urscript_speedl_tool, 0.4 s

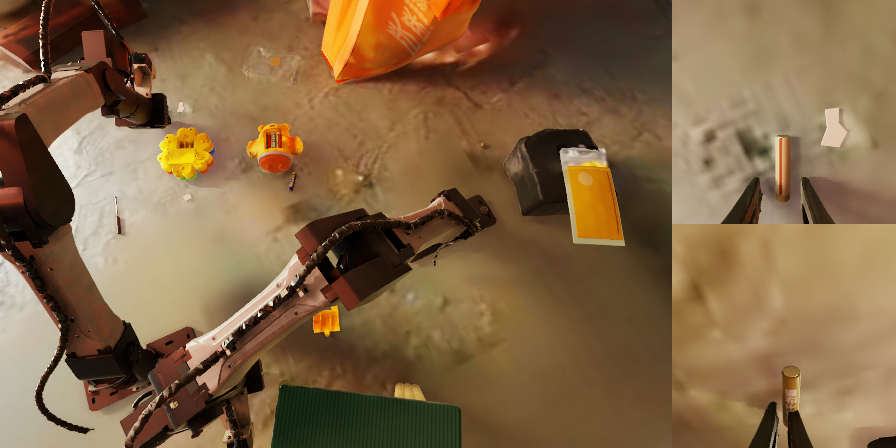R -171 688 -37, 0 100 1, -97 1 -24, 10. L -399 687 486, -1 93 37, 100 0 1, 29. Camera 701, -1 94 33, 100 1 0

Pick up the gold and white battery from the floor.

speedl(in_tool([-0.052, -0.010, -0.078, -0.11, -0.03, 0.09]), a=5) # right
rq_move(255) # right
speedl(in_tool([-0.002, 0.031, -0.089, -0.13, -0.03, 0.02]), a=5) # left
rq_move(174) # left
